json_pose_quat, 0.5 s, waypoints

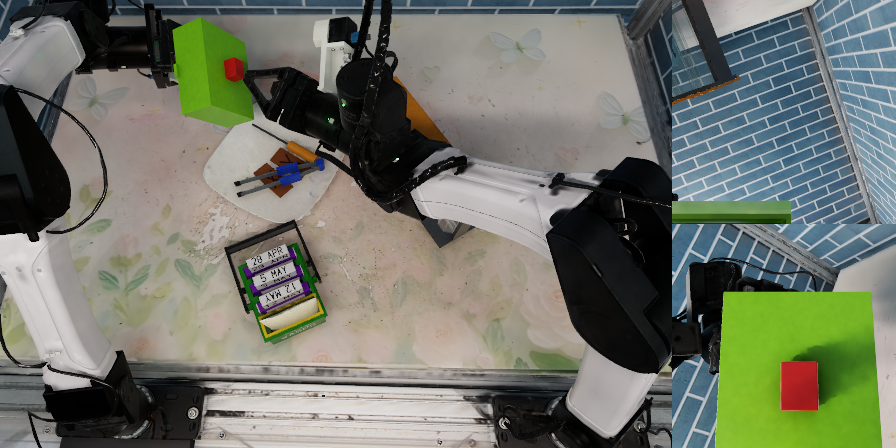R 411 113 223, 59 80 -13, 36 -41 -84, 56. L 515 213 184, 22 -95 -20, 93 15 32, 3. Camera 14 -2 709, 38 3 -93, 3 -100 -3
{"right": {"position": [0.411, 0.113, 0.223], "rotation": [0.544, -0.753, 0.026, -0.370], "gripper": 0.056}, "left": {"position": [0.515, 0.213, 0.184], "rotation": [0.553, 0.578, 0.518, -0.304], "gripper": 0.003}}

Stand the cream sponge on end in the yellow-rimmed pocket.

{"right": {"position": [0.439, 0.143, 0.208], "rotation": [0.540, -0.759, 0.031, -0.362], "gripper": 0.055}, "left": {"rotation": [0.553, 0.578, 0.517, -0.304], "gripper": 0.000}}
